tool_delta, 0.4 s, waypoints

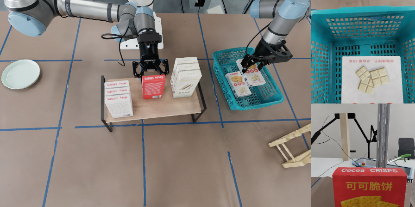R 19 570 337, 13 26 -96, -99 0 -13, 76. L 499 654 486, 3 99 -17, -98 0 -18, 76. Camera 798, 5 91 42, 100 -5 0

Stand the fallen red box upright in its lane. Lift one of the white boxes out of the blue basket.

R497500500500500500499 L500500500500500499499
